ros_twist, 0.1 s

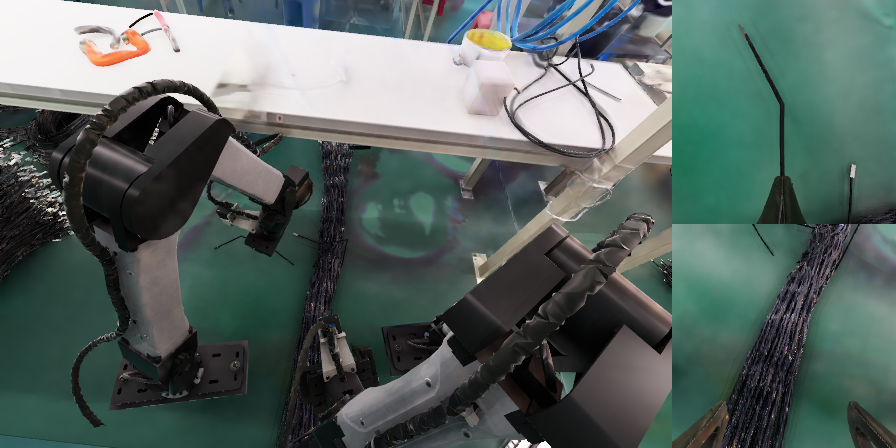R 3 -22 138, 63 11 -77, 17 -99 -1, 86. L 277 114 97, 17 29 -94, 90 -43 3, 2. Camera -76 11 714, 53 -11 -84, -11 -99 6

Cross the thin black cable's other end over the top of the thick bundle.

right_twist: {linear: {x: 0.000, y: 0.000, z: 0.000}, angular: {x: 0.00, y: 0.00, z: 0.00}}
right_gripper: {position: 0.086}
left_twist: {linear: {x: -0.001, y: -0.007, z: 0.005}, angular: {x: 0.01, y: 0.01, z: -0.05}}
left_gripper: {position: 0.000}
